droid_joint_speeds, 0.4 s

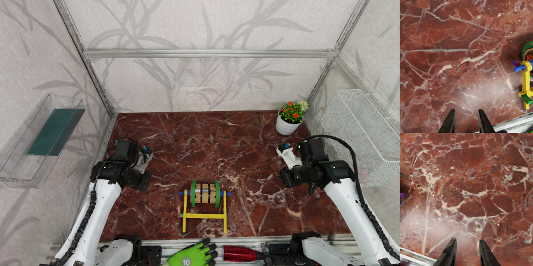R joints 5 60 59 -64 -6 -12, 234 -262 180, 41 15 -90, 34 -94 -1, 26. L joints -6 61 59 -66 4 13, 226 267 176, 36 -12 -93, -34 -94 -1, 26. Camera -124 66 885, 63 -1 -78, -1 -100 1

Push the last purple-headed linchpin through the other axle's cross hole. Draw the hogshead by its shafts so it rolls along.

[0.00, 0.00, 0.00, 0.00, 0.00, 0.00, 0.72, -0.01, -0.01, -0.01, 0.01, 0.00, -0.02, 0.72]
